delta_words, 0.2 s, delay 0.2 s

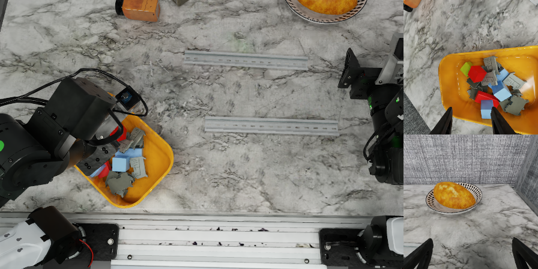R 316 601 355, 5 18 98, 100 0 -5, 92. L -216 559 187, -2 89 45, 64 36 -68, 45. Camera 712, -5 95 30, 100 5 0

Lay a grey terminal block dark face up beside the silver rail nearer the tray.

L right 7 down 5 near 50 tipnear 10 cw 4 tipleft 9 close 1
